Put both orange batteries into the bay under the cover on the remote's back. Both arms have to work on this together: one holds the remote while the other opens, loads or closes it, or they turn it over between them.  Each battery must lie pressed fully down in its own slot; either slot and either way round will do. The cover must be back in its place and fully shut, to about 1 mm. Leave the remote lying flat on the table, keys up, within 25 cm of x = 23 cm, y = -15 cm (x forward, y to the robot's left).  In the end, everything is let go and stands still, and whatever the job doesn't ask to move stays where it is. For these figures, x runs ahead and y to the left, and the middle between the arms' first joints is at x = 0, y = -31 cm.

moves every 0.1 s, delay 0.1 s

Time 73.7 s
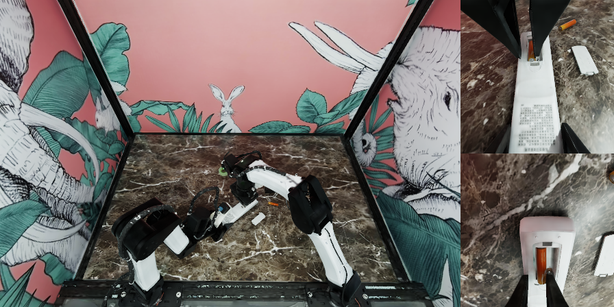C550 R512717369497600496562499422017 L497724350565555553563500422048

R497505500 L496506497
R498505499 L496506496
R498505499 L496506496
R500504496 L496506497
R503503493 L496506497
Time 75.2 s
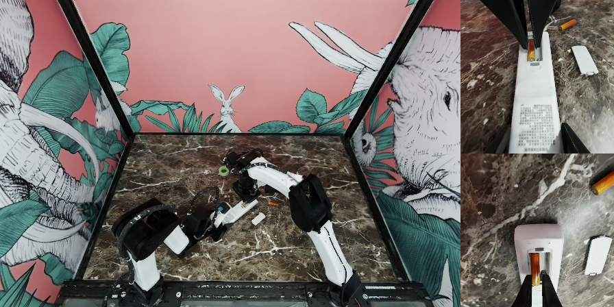C550 R515716369500600493561495421006 L497724350565555553563500422048

R499485502502498503500 L496506496
R500488502 L496506497
R500493502 L496506497
L496506497
R500502500 L496506496
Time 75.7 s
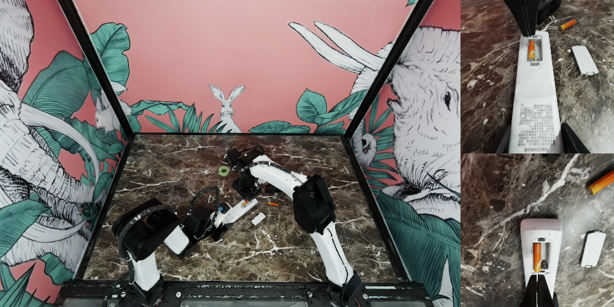C550 R514711370497600495563498422000 L497724350565555553563500422048

R500503500 L496506497
R500503500 L496506497
R500503500 L496506496
R500503500 L496506496
R500503500 L496506497
R500503500 L496506497
R500503500 L496506496
R500503500 L496506496
R500503500 L496506497
R500503500 L496506497
R500503500 L496506497
R500502500 L496506497
R499510495 L496506497
R498517490 L496506497
R499521490 L496506496
R499519494 L496506497
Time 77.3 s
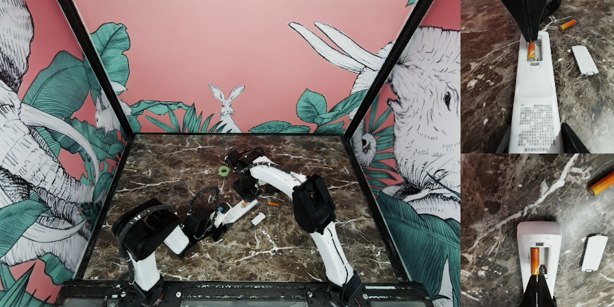C550 R515715369498600494563496422000 L497724350565555553563500422048

R497512501503501502500 L496506496
R498511503503500502500 L496506496
R502510505 L496506496
R504508508 L496506497
R502506507 L496506497
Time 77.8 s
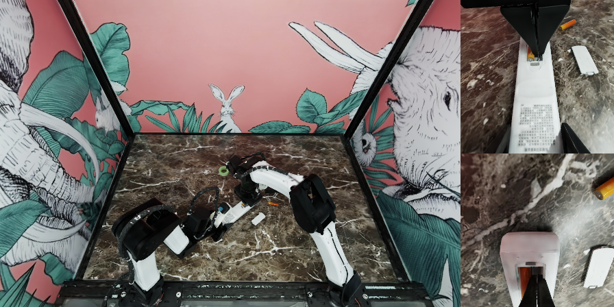C550 R516720368498600493563496422000 L497724350565555553563500422048

R502504506 L496506496
R500502505 L496506497
R500502504 L496506497
R500502505 L496506496
R500502504 L496506496
R500502504 L496506497
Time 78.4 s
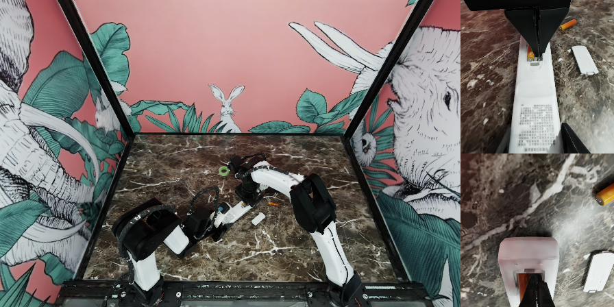C550 R517721368498600493563496423000 L497724350565555553563500422048

R500502504 L496506497
R497489504 L496506497
R494475504 L496506497
R492467504 L496506497
R492462503 L496506496
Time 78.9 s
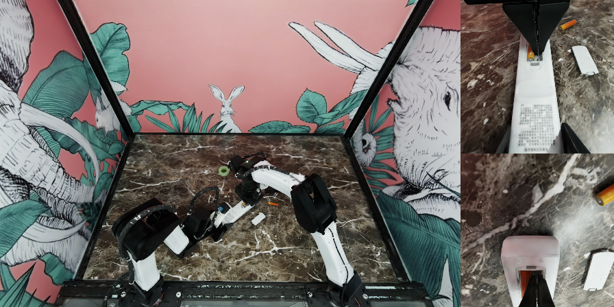C550 R516719369497600494563498423000 L497724350565555553563500423048

R500473499498487498500 L497506496
R513487490493472494500 L497506496
R521496486490460492507 L496506496
R524500487490454492507 L496506496
R523502488489451493511 L497506496
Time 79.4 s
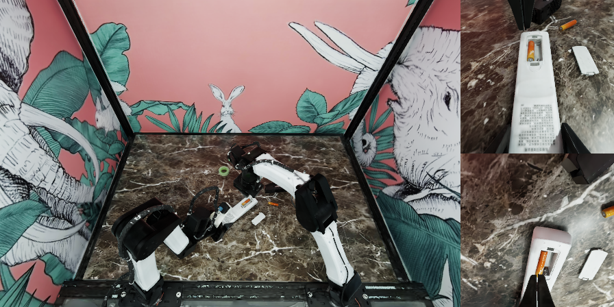C550 R515711373496600496580501440002 L497724350565555553563500423048

R521501488489449493509 L497506496
R520501488489448494513 L496506496
R521500488489447494509 L496506496
R522500488489447493510 L496506496
R522500489489447493506 L497506496
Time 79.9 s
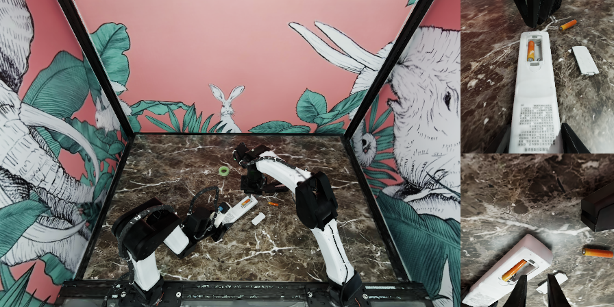C550 R521713372504599489600495495021 L497724350565555553563500423048

R522500489489447493500 L497506496
R522499490489448493500 L496506496
R522499490489448493500 L497506496
R523500489488448493500 L496506496
R524501488488448492500 L496506496
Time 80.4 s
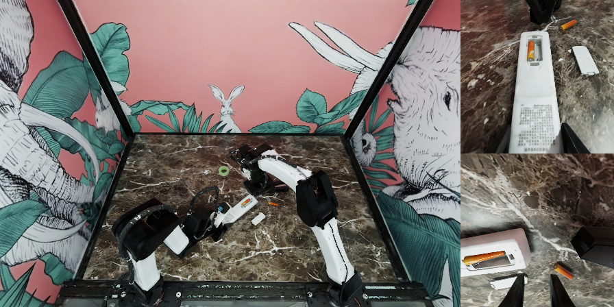C550 R525713372515598491584492554025 L497724350565555553563500423048

R525502486487447492500 L497506496
R525500486488447492500 L496506496
R522496490489447494500 L497506496
R515491492492462496500 L497506496
R509485494496476498500 L497506496
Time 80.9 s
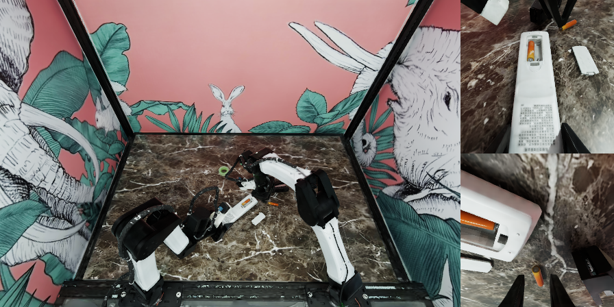C550 R533719369527596492537497593025 L497724350565555553563500423048

R505483494497488499500 L496506496
R504484491497494499500 L497506496
R504486491497497498500 L497506496
R503486490497498498500 L497506496
R503487490497499498500 L496506496
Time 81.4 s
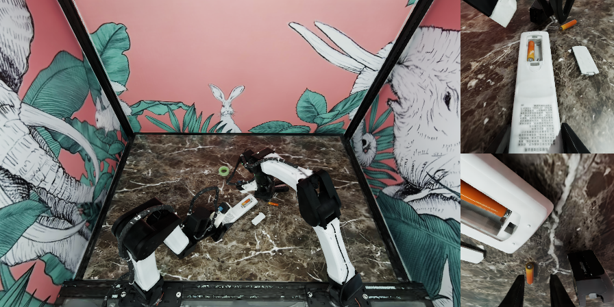C550 R534718369528596495523498597025 L497724350565555553563500423048

R503489491497499498500 L497506496
R502493493 L497506496
R501496496 L496506496
R500498499 L496506496
L497506496
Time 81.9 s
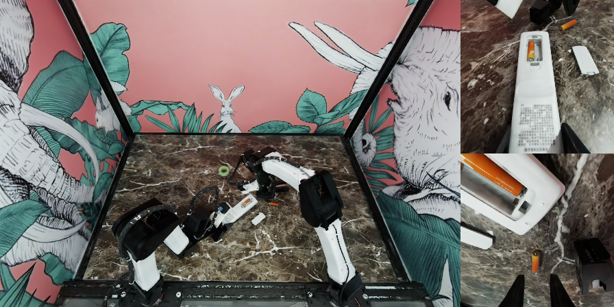C550 R536715367529595493522500597025 L497724350565555553563500423048

L497506496
L497506496
L497506496
L496506496
L496506496
L496506496
L497506496
L497506496
R494501500502514501500 L497506496
R488500499504528502500 L496506496
R483500498505539502500 L497506496
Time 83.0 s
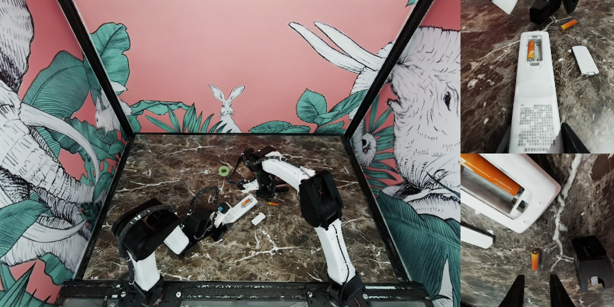C550 R535714368529596494527498596025 L497724350565555553563500423048

R481503494504545502500 L497506496
R480508491502548503492 L497506496
R480512489500550503492 L497506496
R480512490500551503487 L497506496
R479511491500551503491 L497506496
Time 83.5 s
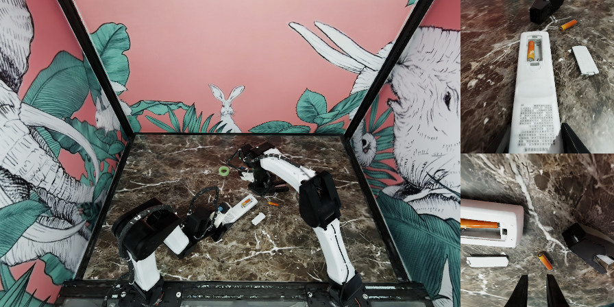C550 R529710370521597491571491570016 L497724350565555553563500423048

R478510491501551503493 L496506497
R477510492501551503500 L497506496
R477510493502551504494 L497506496
R476509496503552504500 L497506496
R475509498504552504500 L497506496
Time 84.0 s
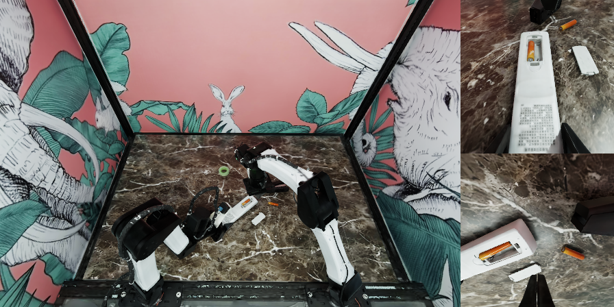C550 R524710370511599487598491519000 L497724350565555553563500423048

R475508498504552505500 L497506496
R475507498505552505500 L497506497
R476506498505552505500 L496506496
R477503498505552505500 L497506496
R476500499506552506500 L497506496
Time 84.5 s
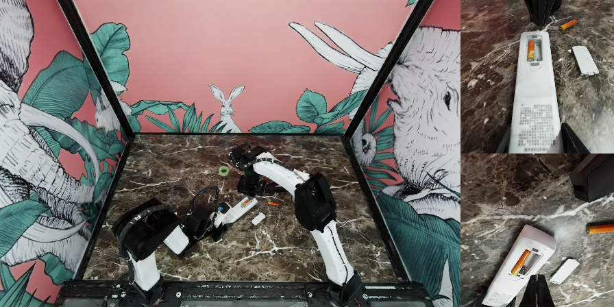C550 R518711370503599490591494460000 L497724350565555553563500423048

R480504500506543506500 L496506497
R484508500505534505500 L497506496
R489508501503523504500 L497506496
R492505503503514503500 L497506496
R494503502502508503500 L497506496
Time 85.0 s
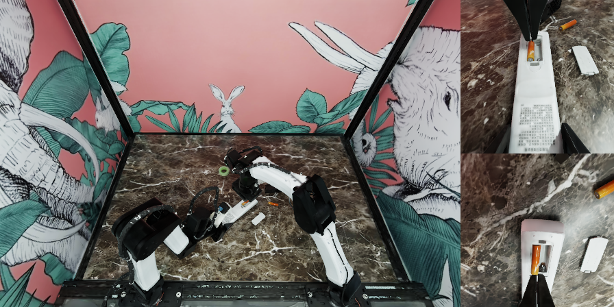C550 R514713369497600496567499426000 L497724350565555553563500423048

R496503501501505502500 L496506496
R496503500501503502500 L497506497
R497503499 L497506496
R497502499 L497506496
R497499500 L497506496
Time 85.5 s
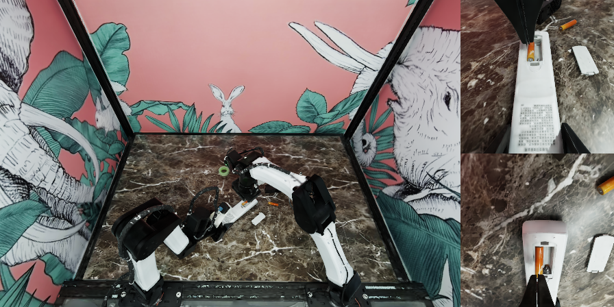C550 R514714370496600497563500423000 L497724350565555553563500423048

R497497501 L497506496
R498497500 L497506496
R499498500 L497506496
L497506496
L497506497
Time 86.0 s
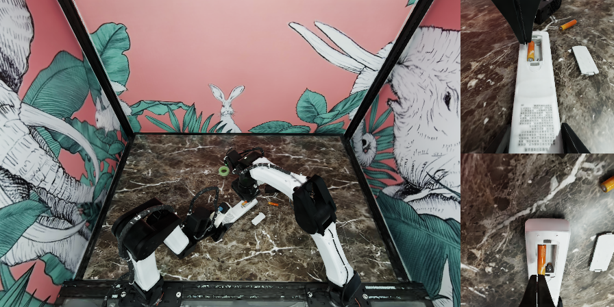C550 R513713370495600498563502422000 L497724350565555553563500423048

L497506497
L497506496
R501505498499500499500 L497506497
R501508497498500498500 L497506496
R501512497498500497500 L497506496
R501514497497499497500 L497506496
R502518496496500496500 L497506496
R503521496496500496500 L497506496
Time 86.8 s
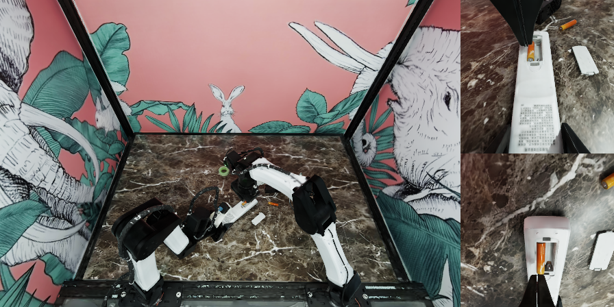C550 R512713369495600498563502423000 L497724350565555553563500423048

R503521496496500496500 L497506496
R503521496496500496500 L497506497
R505522499496500496500 L497506497
R508523502496500496500 L497506497
R510522504497500497500 L497506497
R512517507 L497506496
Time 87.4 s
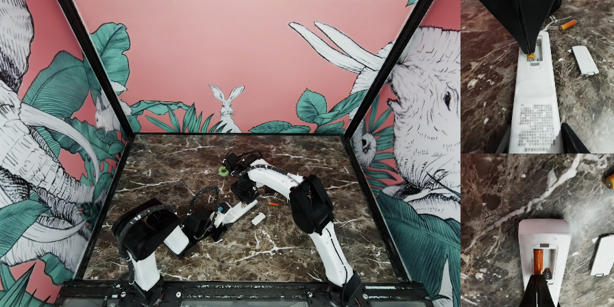C550 R513717369497600495563499423000 L497724350565555553563500423048

R510514506 L497506496
R509513505 L497506497
R507510504 L497506497
R506509504 L497506497
R506509504 L497506496
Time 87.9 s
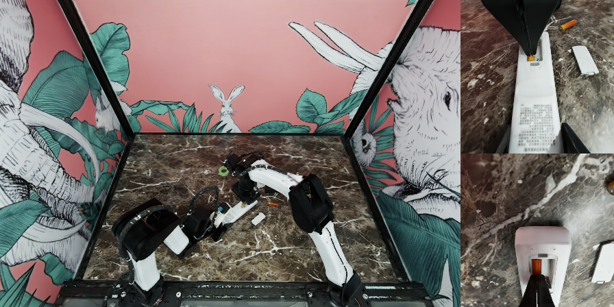C550 R514719369497600495563498422000 L497724350565555553563500423048

R506509504 L497506496
R505509504 L497506496
R505509503 L497506496
R505509503 L497506497
R504508503 L496506497
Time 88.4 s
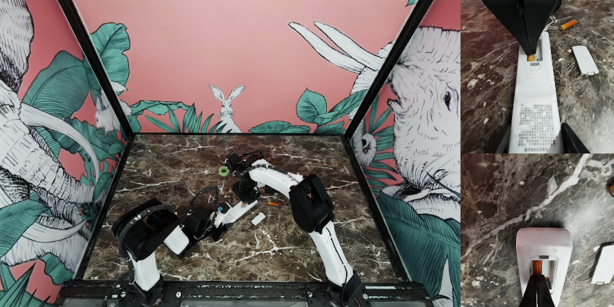C550 R514719370496600494564498423000 L497724350565555553563500423048

R505508502 L497506497
R505508502 L497506496
R505508502 L497506496
R505508502499501497500 L497506497
R505508501499501497500 L497506497
R505508501499501497500 L497506496
R505508501 L497506496
R505508502 L497506496
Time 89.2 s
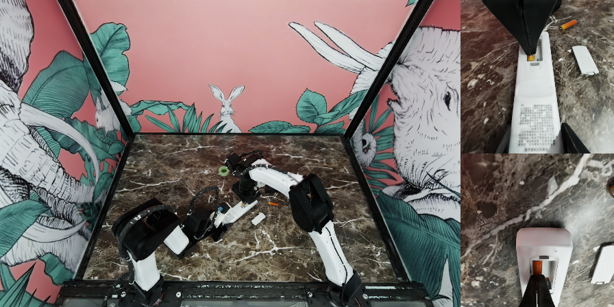C550 R514719370496600494564498423000 L497724350565555553563500423048

R505508502 L497506497
R501504500501501498500 L497506497
R498501498 L497506497
R499490498 L497506496
R499480498 L497506497
R499473499 L497506496
R499467498 L497506497
R504470497500486500500 L497506496
R510477496498472499500 L497506496
R515482495496461499514 L497506497
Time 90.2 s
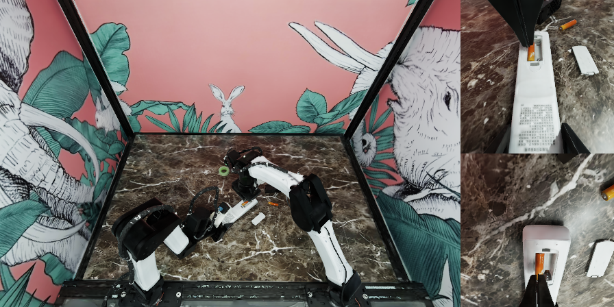C550 R514715371498600493568496427000 L497724350565555553563500423048

R516483496495455499507 L497506496
R514484496495451500509 L497506497
R513485496494449500500 L497506497
R513487496494448500513 L497506497
R514487497494448500509 L497506496
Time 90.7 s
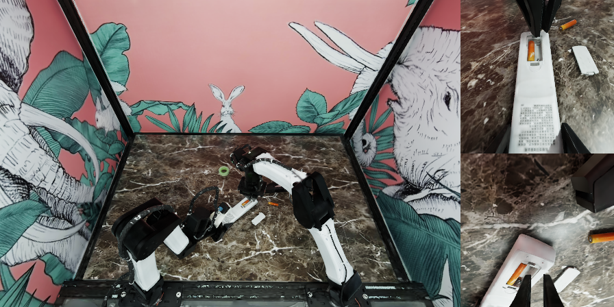C550 R520716371505599486595491471013 L497724350565555553563500423048

R515487497494447500510 L497506496
R515486497494447500505 L497506497
R514486497494447499500 L497506496
R514486497494448499500 L497506497
R515487497494448499500 L497506497
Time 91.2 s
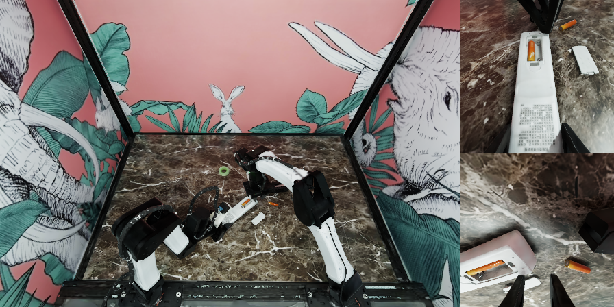C550 R525717370515598484594491533025 L497724350565555553563500423048

R516488497493448499500 L497506497
R518489496493448499500 L497506496
R518489495493448498500 L497506497
R517487496493448499500 L497506497
R514482500495448501500 L497506497
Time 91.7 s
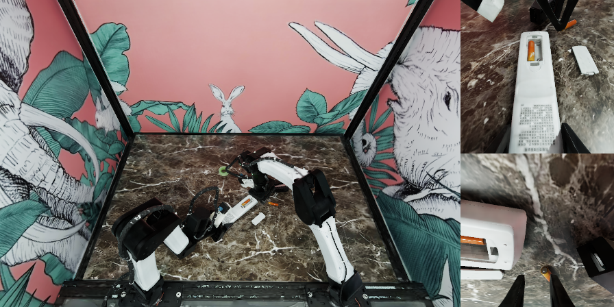C550 R532720368527595485558496581025 L497724350565555553563500423048

R507478501498462503500 L497506496
R502474502501476503500 L497506496
R496473503504487504500 L497506497
R495474501504493503500 L497506497
R495474499504496503500 L497506497
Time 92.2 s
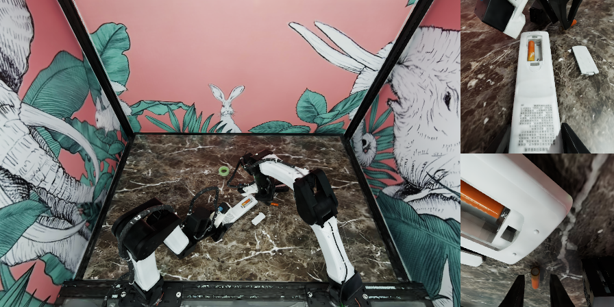C550 R536721367532594490525502597025 L497724350565555553563500423048

R496474498503497503500 L497506497
R496477497503498503500 L497506497
R498483496 L497506497
R500493495 L497506497
R500500495 L497506497
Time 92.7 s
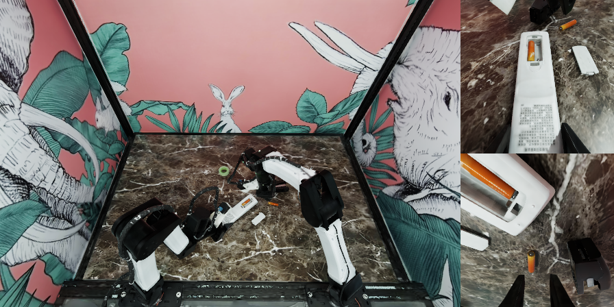C550 R536714369528596495522498597025 L497724350565555553563500423048

R500503496 L497506497
R499503497 L497506497
R498503498 L497506497
R498503499 L497506497
R498503500 L497506497
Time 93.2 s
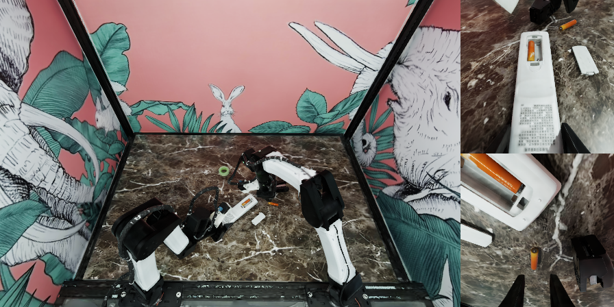C550 R536714368529595494522499598025 L497724350565555553563500423048

R499502500 L497506497
R499502500 L497506496
R500502500 L497506496
R500502501 L497506497
R500502501 L497506497
R500502501 L497506497
R500502501 L497506497
R500502501 L497506497
L497506497
L497506497
L497506497
L497506497
L497506497
L497506497
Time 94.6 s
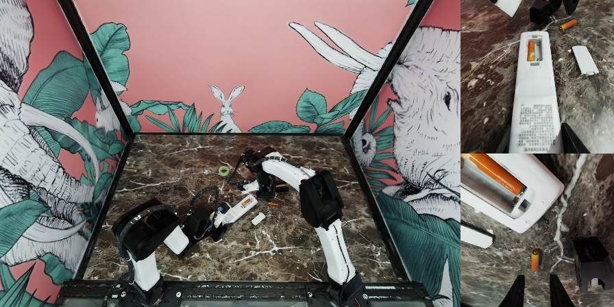C550 R536715367530595494522500598025 L497724350565555553563500423048

L497506497
R501506499500503500500 L497506497
R503513498500505500500 L497506497
R503520498500505500500 L497506497
R502525497500503500500 L497506497
R500523499 L497506497
R499519501 L497506497
R498515502 L497506497
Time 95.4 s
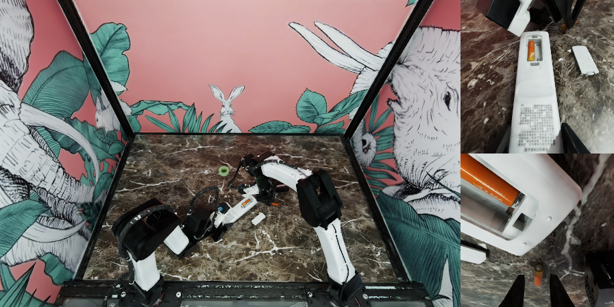C550 R537721366530595492525500597025 L497724350565555553563500423048

R499514501 L497506497
R500511500 L497506497
R500508499 L497506497
R500505499 L497506497
R500505498 L497506497
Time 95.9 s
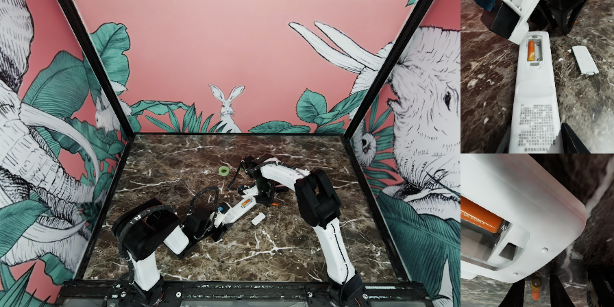C550 R536724367530595493525499597025 L497724350565555553563500423048

R500505499 L497506497
R501505499 L497506497
R501505499 L497506497
R500505498 L497506497
R500505498 L497506497
R500505498 L497506497
R500504499 L497506497
R500504498 L497506497
R500505499 L497506497
R500505498499500500492 L497506497
R500505499499500500492 L497506497
R500505498499500500486 L497506497
R500504498499500500488 L497506497
R500504497499500500491 L497506497
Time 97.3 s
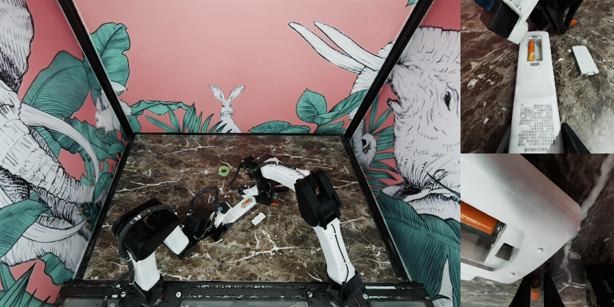C550 R536724367530595494525498597011 L497724350565555553563500423048

R500504497499500500493 L497506497
R501504497498501500495 L497506497
R501504497498501500495 L497506497
R501488497 L497506497
R500471497 L497506497
R500461497 L497506497
R500452499 L497506497
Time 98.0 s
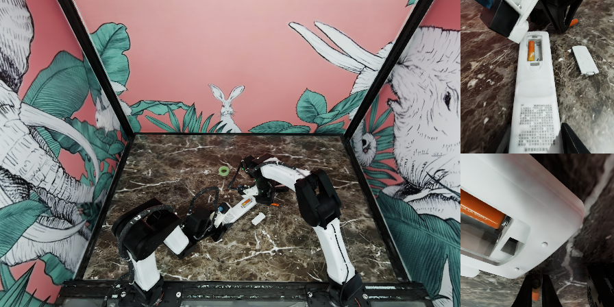C550 R536722367530595493526499597009 L497724350565555553563500423048

R497460498503514501492 L497506497
R495468497506528502492 L497506497
R492473497509539502492 L497506497
R489474500511545503492 L497506497
R486473502512548504492 L497506497
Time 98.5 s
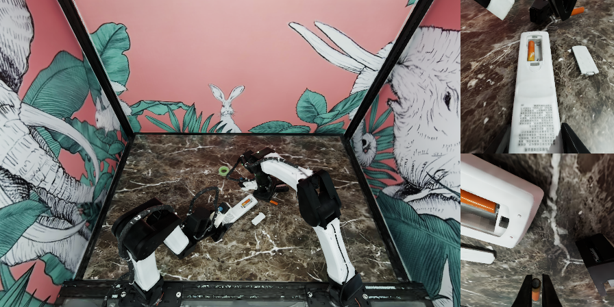C550 R534717367527596489549496587009 L497724350565555553563500423048

R485474503513549504492 L497506497
R485474503513549504492 L497506497
R483474503514550505492 L497506497
R482473504515550505492 L497506497
R481472506517550506492 L497506497
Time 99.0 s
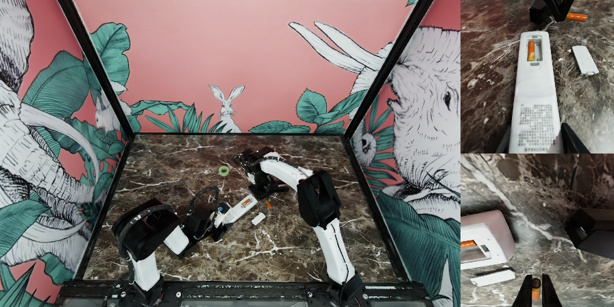C550 R531716369520597486589488545009 L497724350565555553563500423048

R481471507517550506492 L497506497
R482472507517550506492 L497506497
R483474506516551505492 L497506497
R483475506516551505492 L497506497
R484475506516551505492 L497506497
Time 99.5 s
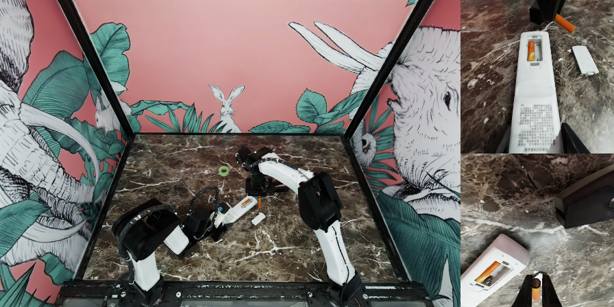C550 R526713371512599491598487485009 L497724350565555553563500423048

R484473507517551505492 L497506497
R486473508517551504492 L497506497
R487473509518550504492 L497506497
R491479510516537503492 L497506497
R494486511513524503492 L497506497
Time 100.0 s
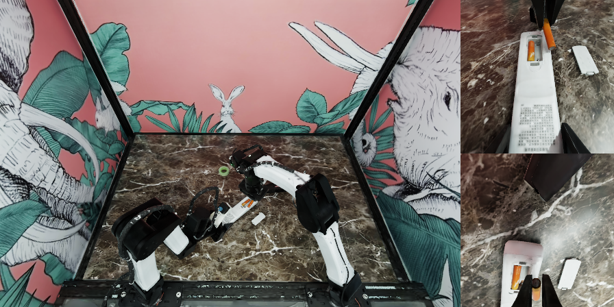C550 R522713370508600497573492432009 L497724350565555553563500423048

R498492511511513502492 L497506497
R500497509509507501492 L497506497
R500492509509504501491 L497506497
R502489507507502500491 L497506497
R501489508506501499491 L497506497
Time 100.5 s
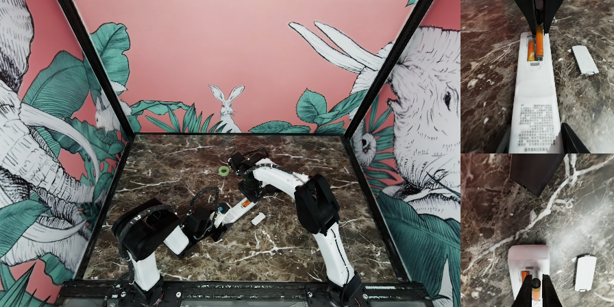C550 R521715371506600501561497421009 L497724350565555553563500423048

R501489508506501499491 L497506497
R501489508506501499491 L497506497
R501489508506501499491 L497506497
R501489508506500499491 L497506497
R501490507506500499491 L497506497
R500490504504500500491 L497506497
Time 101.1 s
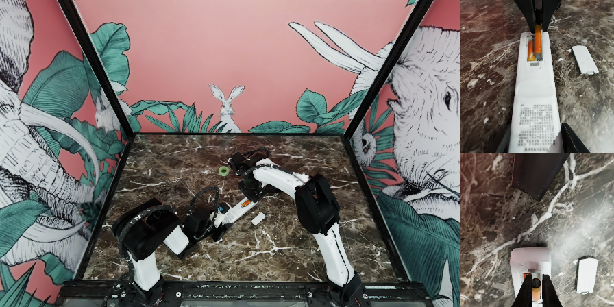C550 R522715372507600504561499420009 L497724350565555553563500423048

R499491501 L497506497
R498492499 L497506497
R498495499 L497506497
R499498498 L497506497
L497506497
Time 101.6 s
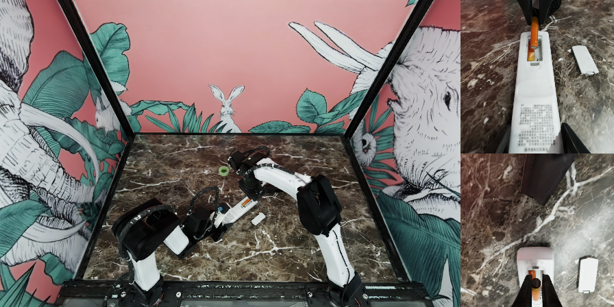C550 R522712373507599508561502420009 L497724350565555553563500423048

L497506497
R501502498 L497506497
R502504498 L497506497
R502504498 L497506497
R502504498 L497506497
R501503499 L497506497
R500502500 L497506497
L497506497
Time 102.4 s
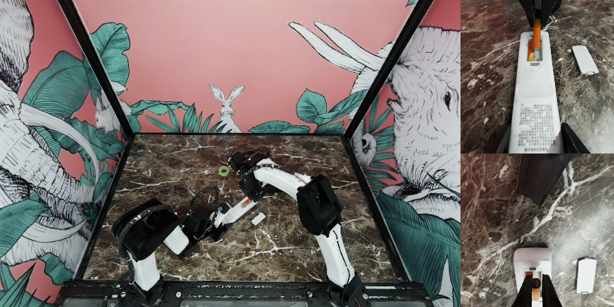C550 R522713373508599507561501420009 L497724350565555553563500423048

L497506497
L497506497
L497506497
L497506497
L497506497
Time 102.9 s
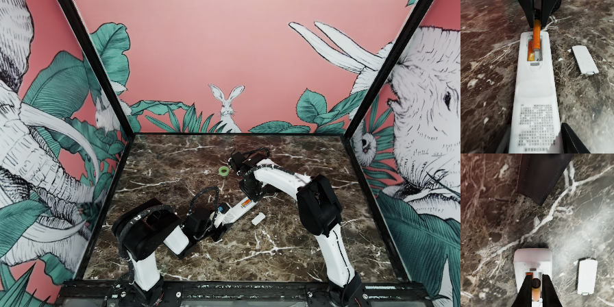C550 R522713373508599507561501420009 L497724350565555553563500423048

L497506497
L497506497
L497506497
R500502499498500500491 L497506497
R501505499 L497506497
R502507499498500499491 L497506497
R502509498497499498491 L497506497
R502511498497500497491 L497506497
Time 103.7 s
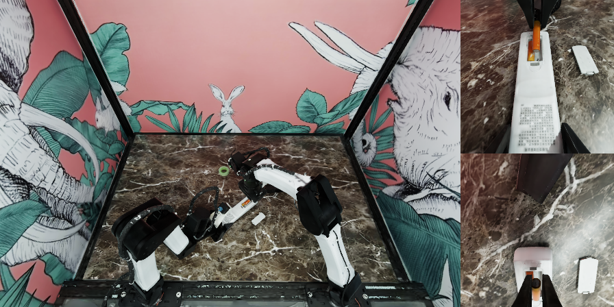C550 R522713372507600507561501420009 L497724350565555553563500423048

R503513498497500497491 L497506497
R503513498497500497491 L497506497
R503513498497500497491 L497506497
R503513498497500497491 L497506497
R503513498497500497491 L497506497
R503512498497500497491 L497506497
R502510498497500498491 L497506497
R502505499 L497506497
L497506497
L497506497
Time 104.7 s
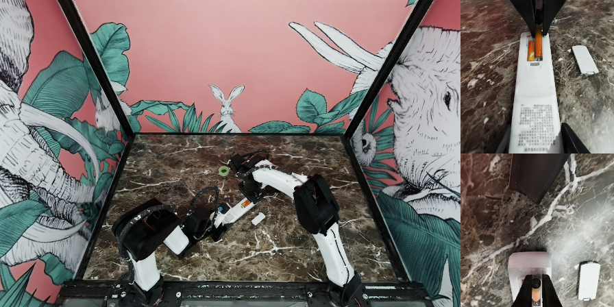C550 R522716372509600505560498420009 L497724350565555553563500422048

L497506497
L497506497
L497506497
L497506497
R497498497496499503491 L497506497
R494497494493499507491 L497506497
R491497492493499507491 L497506497
R489496490495499506491 L497506497
R487496488497499504491 L497506497
R486496487498499504491 L497506497
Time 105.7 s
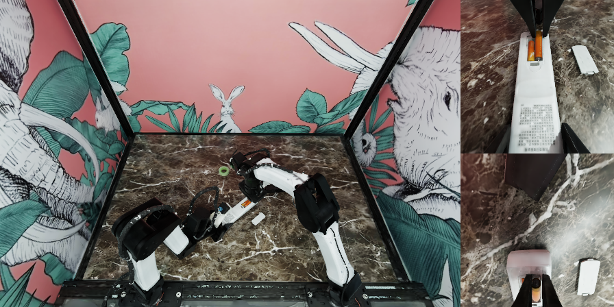C550 R522717372504600499560497420009 L497724350565555553563500422048

R486496487497500505491 L497506497
R486495487495499506491 L497506497
R487495488496499506491 L497506497
R488495489497499505491 L497506497
R490495491498500504491 L497506497
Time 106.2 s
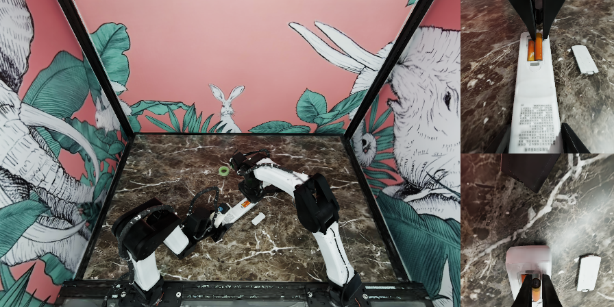C550 R521717371502600497560497420009 L497724350565555553563500422048

R490495491498500503491 L497506497
R490495491498500503491 L497506497
R491495492498499503491 L497506497
R491495492498499503491 L497506497
R491495492498499503491 L497506497
R491495493498499503491 L497506497
R492496493498499503491 L497506497
R492496494499499503491 L497507497
